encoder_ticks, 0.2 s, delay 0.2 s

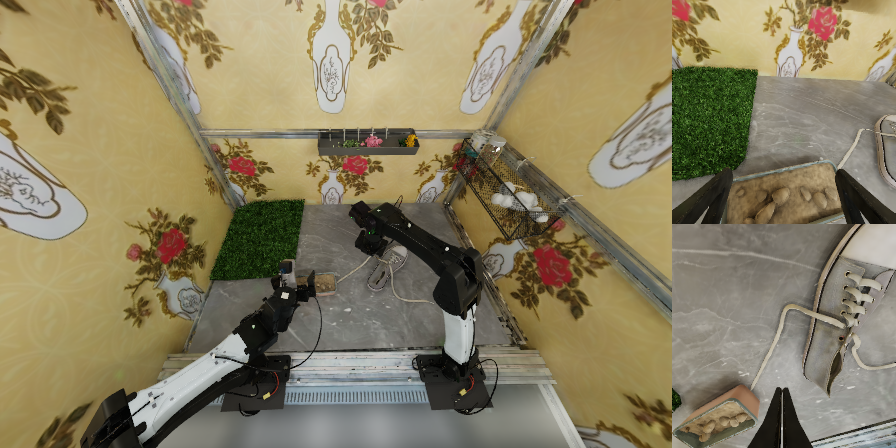R joints 34 118 110 -76 5 64, 351 -71 135, 14 -1 -99, -48 -87 -6, 3. L joints -45 43 16 4 -32 -20, 257 179 157, 93 -16 -32, -13 -98 12, 92. Camera -51 52 789, 64 0 -77, -1 -100 -1
2437,3394,3299,1186,2103,2781,3,1531,2533,2228,2095,1687,1822,92

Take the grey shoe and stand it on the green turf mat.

2398,3304,3141,1244,2150,2811,64,1531,2533,2228,2095,1687,1822,92
